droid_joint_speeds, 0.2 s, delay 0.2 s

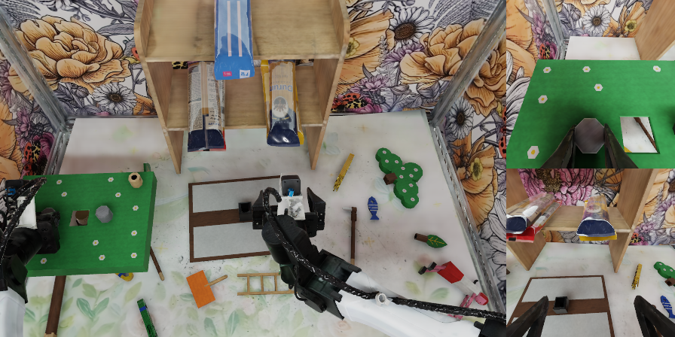R joints 50 86 56 4 45 17, 359 -67 229, 96 1 -29, 3 -100 4, 93. L joints 31 68 53 -26 23 19, 331 425 203, 79 2 -61, 3 -100 0, 28. Camera -8 14 926, 53 -2 -85, -2 -100 1

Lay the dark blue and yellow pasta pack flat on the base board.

[0.00, 0.00, -0.01, 0.02, 0.00, -0.01, 0.00, 0.00, 0.00, 0.00, 0.00, 0.00, 0.00, 1.00]
